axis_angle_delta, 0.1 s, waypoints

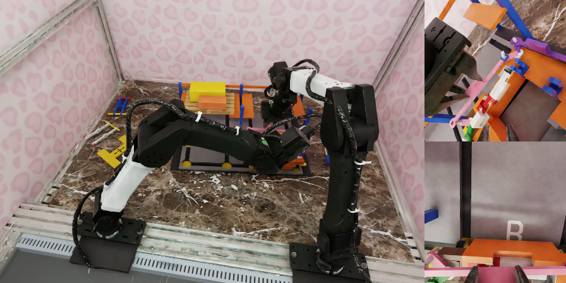R 422 -138 96, 20 15 -97, 16 -98 -12, 31. L 314 -158 128, 85 -18 -50, -49 -64 -59, 16. Camera -278 -32 746, 67 10 -74, 15 -99 0

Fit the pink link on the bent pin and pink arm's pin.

right position: 0.0 0.1 -0.1; rotation: -0.93 -0.16 -0.32 2.0; gripper: 0.0
left position: 0.0 0.0 0.0; rotation: 0.64 -0.73 -0.24 0.1; gripper: 1.6
